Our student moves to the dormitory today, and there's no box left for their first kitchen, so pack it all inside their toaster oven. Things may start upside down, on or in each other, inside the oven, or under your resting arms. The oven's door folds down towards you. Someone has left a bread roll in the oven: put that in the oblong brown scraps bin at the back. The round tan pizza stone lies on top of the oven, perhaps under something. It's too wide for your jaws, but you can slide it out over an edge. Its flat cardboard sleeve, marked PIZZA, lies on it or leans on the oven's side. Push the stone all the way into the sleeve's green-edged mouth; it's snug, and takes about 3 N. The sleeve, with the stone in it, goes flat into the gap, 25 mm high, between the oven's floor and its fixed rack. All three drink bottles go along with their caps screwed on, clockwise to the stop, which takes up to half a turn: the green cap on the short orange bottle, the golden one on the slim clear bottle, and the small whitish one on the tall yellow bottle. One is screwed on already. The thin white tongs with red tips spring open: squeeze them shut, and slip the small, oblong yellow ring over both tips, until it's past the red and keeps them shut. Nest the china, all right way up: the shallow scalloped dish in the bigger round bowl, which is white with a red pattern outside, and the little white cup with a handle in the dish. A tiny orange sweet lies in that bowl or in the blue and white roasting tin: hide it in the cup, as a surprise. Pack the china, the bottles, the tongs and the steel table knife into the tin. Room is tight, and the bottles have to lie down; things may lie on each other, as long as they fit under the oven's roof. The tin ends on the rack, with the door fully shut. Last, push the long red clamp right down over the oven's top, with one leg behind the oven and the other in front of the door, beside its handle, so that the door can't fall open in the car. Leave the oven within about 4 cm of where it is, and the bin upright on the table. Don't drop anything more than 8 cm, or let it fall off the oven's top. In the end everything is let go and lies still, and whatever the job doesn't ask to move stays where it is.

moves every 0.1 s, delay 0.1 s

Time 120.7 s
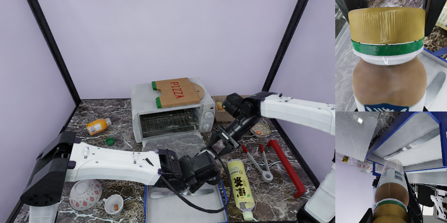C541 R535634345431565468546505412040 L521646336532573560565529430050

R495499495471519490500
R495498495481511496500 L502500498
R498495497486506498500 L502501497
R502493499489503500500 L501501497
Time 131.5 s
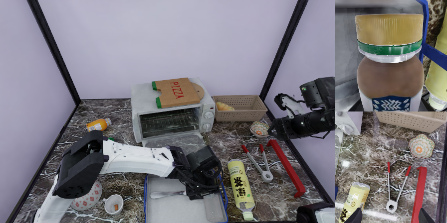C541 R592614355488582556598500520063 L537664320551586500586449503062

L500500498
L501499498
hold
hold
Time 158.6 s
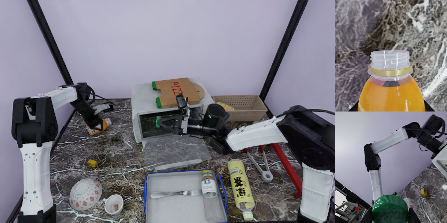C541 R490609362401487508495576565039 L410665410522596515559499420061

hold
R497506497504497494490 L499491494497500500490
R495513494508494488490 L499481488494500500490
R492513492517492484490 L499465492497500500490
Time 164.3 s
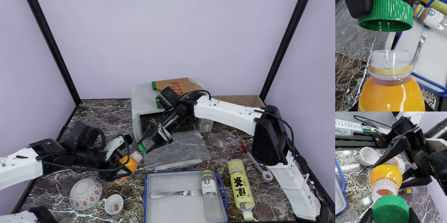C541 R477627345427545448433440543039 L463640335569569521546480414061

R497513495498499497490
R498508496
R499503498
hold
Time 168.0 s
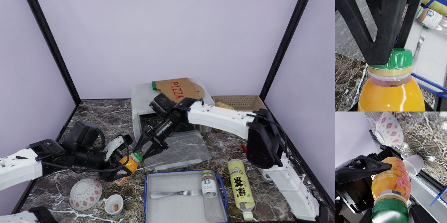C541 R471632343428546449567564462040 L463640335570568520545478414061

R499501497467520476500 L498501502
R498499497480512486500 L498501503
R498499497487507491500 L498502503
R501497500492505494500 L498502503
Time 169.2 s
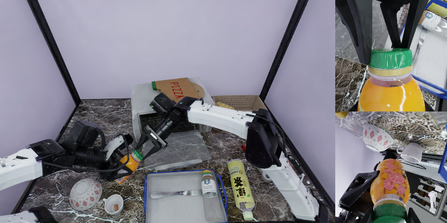C541 R472632344428548449569537438039 L464639335571567521544480412061

R508494504497501499500 L496504498497498502490
R508494503 L496504498498498502490
R507494502 L496504498498499502490
R506494502 L496504498498499502490
R505494503 L496504498498499502490
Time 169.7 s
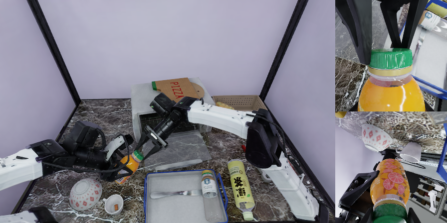C541 R472632343429548448569536438039 L464639335571567521544480413061

R505494503 L496504498498499502490
R505495503 L496504498498499502490
R504496502 L496505498498499502490
R504497502 L495506498498499503490
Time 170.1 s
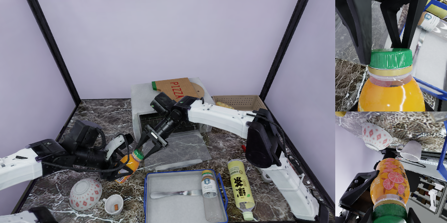C541 R472631344429547448569536437039 L465638335572567521544480412061

R504497502 L495506498498499503490
R504497502 L495507497498499503490
R504498502 L495507497498499503490
R504498502 L495507498498499503490
R503498502 L495507498497499503490
R503498502 L495507498497499503490
R503498502 L495507498497499503490
R503498502 L494507497497499503490
R502498501 L494507497498499503490
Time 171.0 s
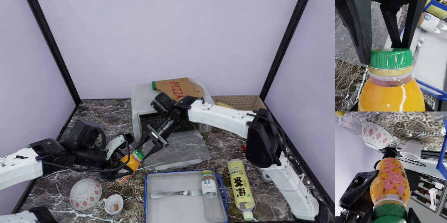C541 R473631344429546447569535437039 L465638335572567521544480412061

R503498502 L495506498498499502490
R502498502 L495506498498499502490
R502498502 L495506498498499502490
R502498502 L495507498498499502490
R502498502 L495507497498499503490
R502498502 L494507497498499503490
R502498502 L494507497497499503490
R502498502501501499526 L494507497498499503490
R502498502501501499526 L495506498498499502490
R500498502502500501518 L497504498
R491495497505499504500 L505496498500502496490
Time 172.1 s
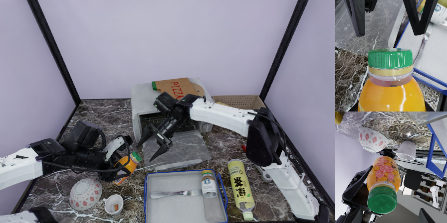C541 R477633346430548447569527433064 L461641335565572522549482415061

R487494494506497506500 L509494497500504494490
R487494493506497506500 L509494497500504494490
R489495495506498505500 L509494497500504494490
R492496500505499504500 L507495498501503495490
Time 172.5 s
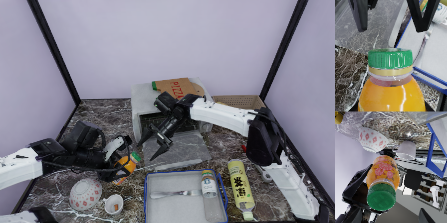C541 R475632344430547447570530435064 L462641335567571521548481414061

R506494505502500501500 L505497499501502497490
R520494508498500497500 L503498499
R530488515498501496500 L502498500
R538482521498501497500
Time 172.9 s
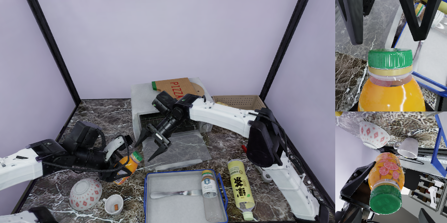C541 R476629344430547447570532436064 L463640335569569521546480413061

R540481525500501498500
R539483521500500498500
R536490511502498495500
R535498504504498493500
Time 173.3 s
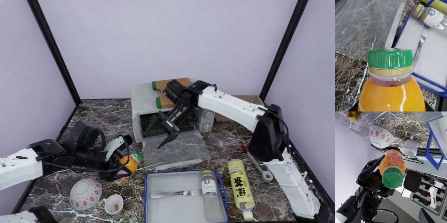C541 R485621354427549451568537436064 L463640335569569521546480413061

R541508494508496488500
R549516490513496483500
R560520484518495479521 L504500502495494503490
R568523483521494477521 L509499503490488506490
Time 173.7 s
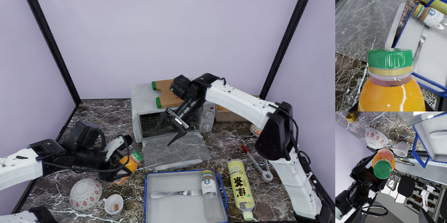C541 R495619350434559454573539444071 L463640335569569521546479414061

R574527482524493474514 L524493504483481508490
R577530482525492472500 L536484506480475507490
R580533480526492471500 L550479505479469505490
R582533479526492469500 L556480502478464504490
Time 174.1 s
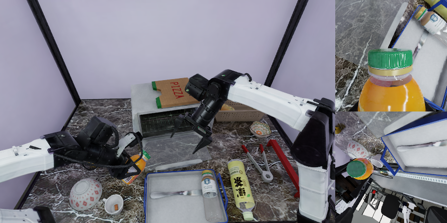C541 R515621343448580469582537457085 L475637334563576518559469426061

R580534477525491470500 L562486496479460501490
R575532478526490471500 L565491492481457498490
R571539480523490472500 L558508484483457497490
R567543482521490473500 L552521479485458496490
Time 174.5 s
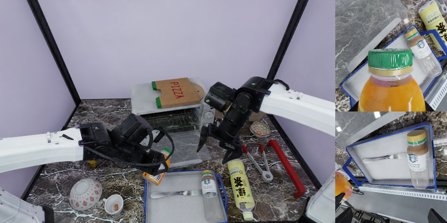C541 R537625333468594488592528473085 L497634328556580520577457453061

R561550485517490475500 L546531476487460496490
R557555486514491477500 L547531475489463496490
R550558490509491479500 L548522478491467494490
R544557492506492481500 L549514481492471492490
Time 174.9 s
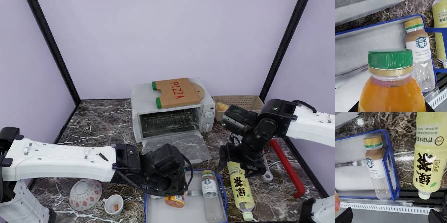C541 R553637325485599499598515484085 L511648315548585523588455484061

R536550494503492483500 L535512490495476493490
R532544494501493485500 L523513496497481495490
R523530496500494488500 L511509502500487497490
R517520499500496490500 L507502506502491498490
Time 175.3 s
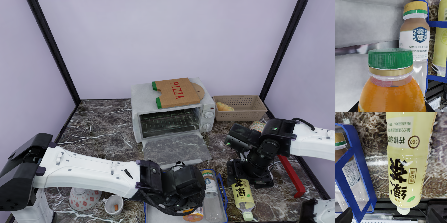C541 R560648322493600500599507490085 L519653310547585525587451503061

R513514501500497491500 L505497506503495498490
R513513500500498491500 L504497506504496499490
R514513499499498491500 L504498506504497500490
R515513498499499490500 L503498505504498500490
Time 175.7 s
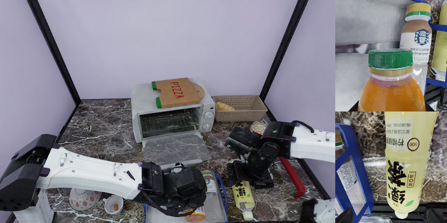C541 R560648323493600501599507491085 L519653311547584527586450506061

R513512498498499491500 L503498504504499500490
R510509498498499493500 L502498503
R507506498498499495500 L502498502
R505502498499500497500 L502499501
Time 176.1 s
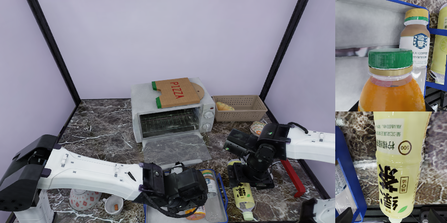C541 R563651323499600501600501492085 L520653312547583530586450506061

R503500498
R502500498
R502500498
R501500498
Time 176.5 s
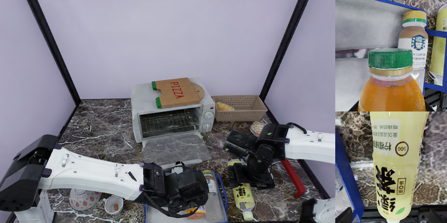C541 R563651323500600501600500492085 L520653312547583531586449506061

hold
hold
hold
hold
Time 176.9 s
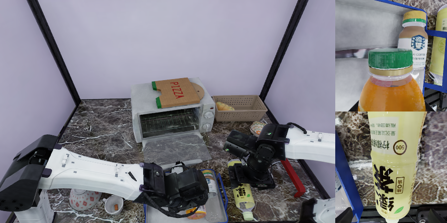C541 R563651323501600501600499492085 L520653312547583531586449506061

R498509502499500502500 L503507504502499499490
R496518505498500503500 L506514508504498498490
R497525505498500503500 L504523508504498499490
R494525507499500504500 L498529507504499501490
R493520508500499505500 L492530505503499503490
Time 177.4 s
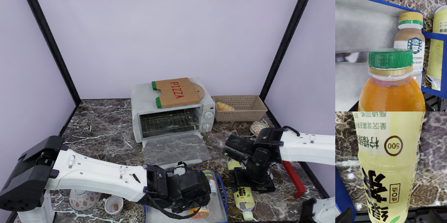C541 R566658322504600497600495492085 L523656313549581533584447505061

R491512508501499506500 L491523504502499503490
R492510508501499506500 L492518501
R493510506501500505500 L492516498
R494511505501500504500 L490517497501500503490
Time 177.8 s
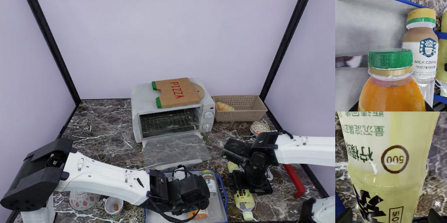C541 R565662322503600497600496493085 L523660314549580534585447505061

R494510505500500504500 L489518495500500504490
R494509505501500504500 L490516494500499504490
R495508504500500504500 L490514493500499504490
R496508503500500503500 L491513492500499503490
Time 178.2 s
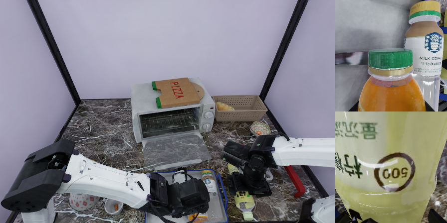C541 R566665322504600496600496493085 L523662312548581534585448503061

R495506504500500503500 L490512494500498503490
R495503505501500504500 L490512498500498503490
R494501505501500504500 L489512499499498503490
R495500504501500504500 L490512499499498503490
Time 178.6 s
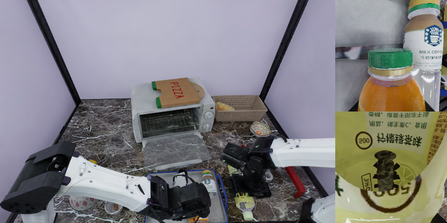C541 R566666321505600495600495493085 L523662310549580535585447503061

R494500505501500504500 L489512499499498503490
R494500505501500504500 L489512499499498503514
R495500504501500504500 L490511499499499503512
R497499503 L494507499499499502511
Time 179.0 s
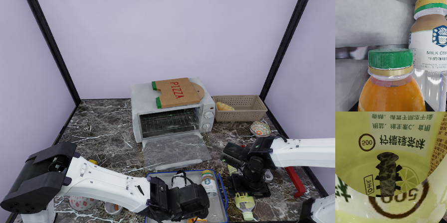C541 R565667322503600496600497493085 L521664310547581535586449504072

R498499501 L498502500
hold
hold
R500499500500500500460
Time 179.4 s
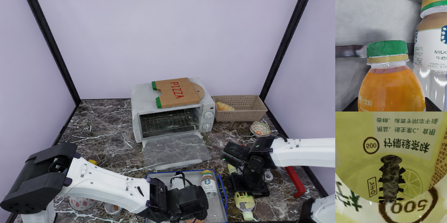C541 R565667322501600496600499493085 L521664310546582535586449505072

R500499500500500500460
R500500500500500500460
R500500500500500500460
R500500500500500500460
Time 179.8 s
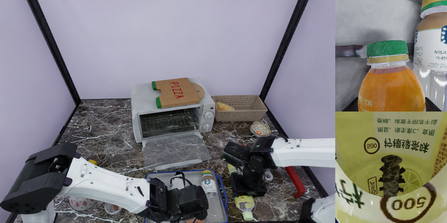C541 R565666322501600496600499493054 L521664310546582535586449505072

R500500500500500500460
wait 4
R505490496498500498490 L492493500500500502500
R510481492496500496490 L485486500500500503500
R510467492496500496490 L478476499500500504500
R507455494497500496490 L473466499500500503500
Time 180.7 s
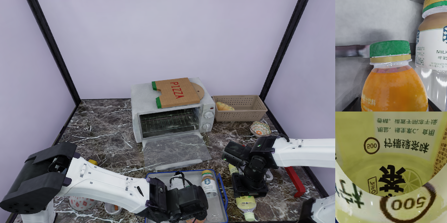C541 R566664321503600494600497494054 L518664310543583534588452505072

R496444501498495498490 L473453499
R489440504497489499490 L473446499
R481443508496481499490 L472452500499499499500
R475450508495474499490 L470461501
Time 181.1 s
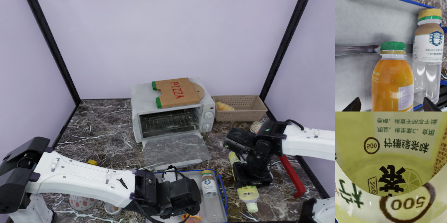C541 R561646325499600497600501499054 L511651309543583534588453505072

R469463508495467499490 L464470505496494502500
R463471508495462500490 L458474506493490504500
R460483507495460500490 L446474514489481505500
R460492506494459500490 L437472519486475504500
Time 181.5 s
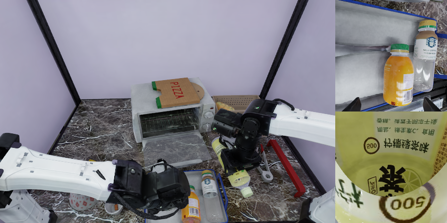C541 R549636330498600494595503530054 L501644310538586534589456513072

R462496505494458500490 L432469522484470503500
R464496504494457501490 L429467521483467502500
R464493505495457503490 L427473517483467502500
R464493504496457504490 L427479514483467502500
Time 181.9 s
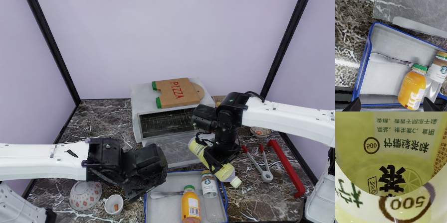C541 R537636333500599490577506563054 L481636319524592531581464545072

R463497501495457504490 L426488509483469501500
R463501500495457504490 L424497506483470502500
R462506498495457504490 L421510501483472504500
R462508496495457504490 L420517497482474506500
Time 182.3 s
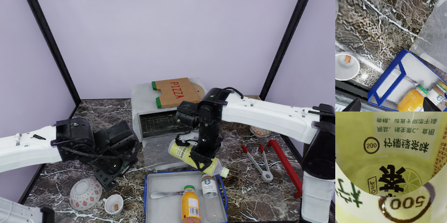C541 R525636335500599488547511587054 L460633324514596524562472574072

R461509496496457505490 L422521495483476506500
R459510496497458506490 L424521496484477505500
R470514494496465505490 L432519495485481504500
R480517492496473503490 L438517495487485504500
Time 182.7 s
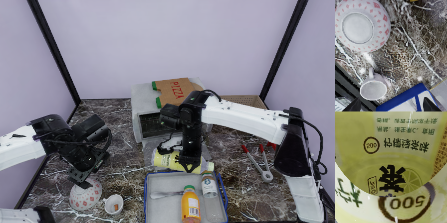C541 R514640336499599486511514598054 L436639326503599513537487592072

R491512491496482501490 L452514494489490503500
R493506493497489501490 L462512494491494502500
R493503493498494501490 L479507493494499500500
R493503493498496501490 L490503493496502499500
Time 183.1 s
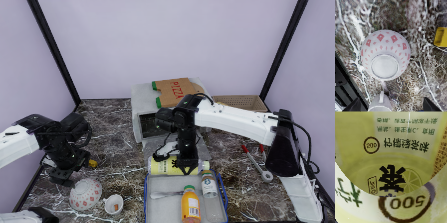C541 R513643335501599484498516599054 L422642327498600504523496597072

R493503493498497501490 L498501492497504499500
R493503493498498500490 L499501493498503499500
R494503494 L499501493
R495501497 L499501493
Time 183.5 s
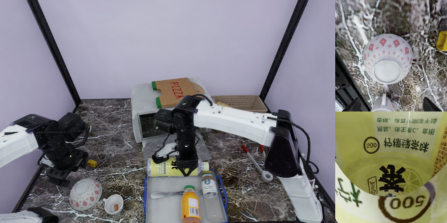C541 R512644334502598483496517598054 L422642327498600503526497597072

R498498499 L499501494
R500496501 L499500496
R502497500 L499500498
R503499500
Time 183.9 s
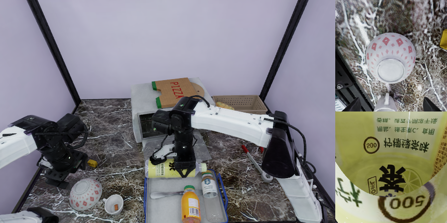C541 R511643333500598483495517598054 L421642325499600502527498596072

R503499500
R503499500
R502499500
hold
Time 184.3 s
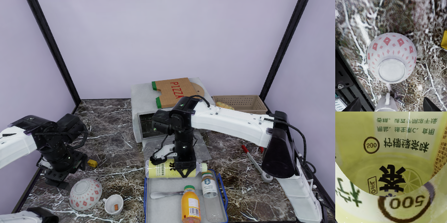C541 R511643333501598482495518598054 L421642325499600502527498596072

hold
hold
R497509505501500502490 L501509505501499499500
R493519508502500504490 L503519509503499499500
R493530509502500504490 L503528508503498499500
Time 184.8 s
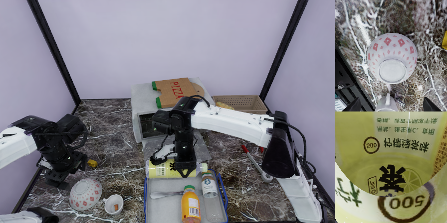C541 R511644333502598482495518598054 L421645324499600501526500597072

R494537509502500503490 L504531509503499499500
R494535508502500504490 L504527509503498499500
R494531508502500504490 L504521510503498500500
R495527507502500503490 L504516510503498500500
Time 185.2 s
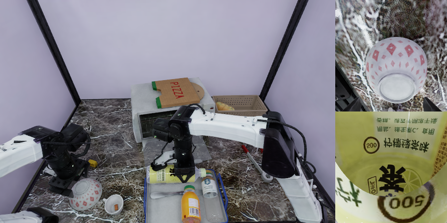C541 R511654333502598482496519598054 L421654324498600500526501597072

R496523506502500503490 L503512508502498500500
R497521504 L503509506
R500520502 L502508505
R500517502 L502507505
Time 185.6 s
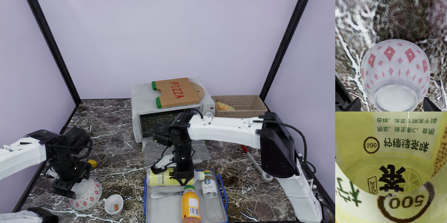C541 R511659333501598482496518598054 L421657324498600500525501597072

R499513502 L502505505
R500511501501500501490 L502503505
R501511500500500500490 L502502505
R503513499 L502502504
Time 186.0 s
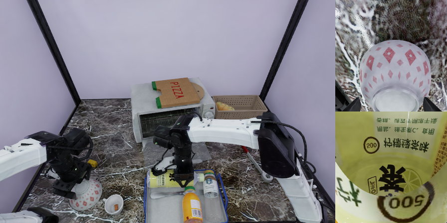C541 R511662333501598482495518598054 L421657324498600500525500597072

R503512499 L501501504
R503511500 L501501503
R502509500 L501501502
R502508500
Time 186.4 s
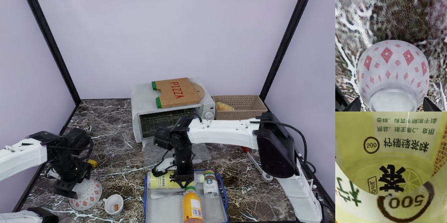C541 R511663333501598482495518598054 L421658325499600501524499597072

R502507500
R502507500500500499516
R502506500500500499516
R502504500500500500515
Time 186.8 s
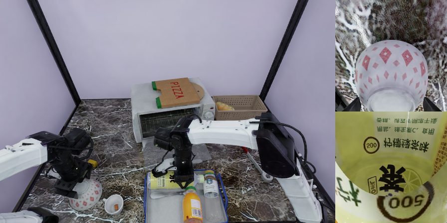C541 R511664333501598482495518598068 L421658325499600501523499597072

R502504501
R501502502
R500500503
R500500502
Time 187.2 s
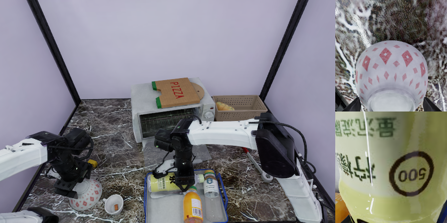C541 R512665332501598481496519598068 L421658325498600501523499597072

R500500502
R500500502
R500500502
hold
L500499500499500500460
L500500500499500500460
L499499499499500500460
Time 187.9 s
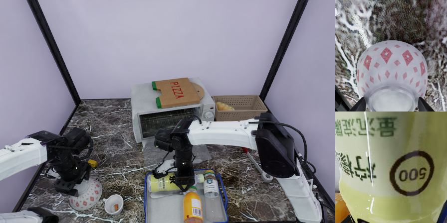C541 R512665332501598481496519598068 L421656325499600503523498597052

L500502500499501500460
L500501500499501500460
L500501500499500500460
hold
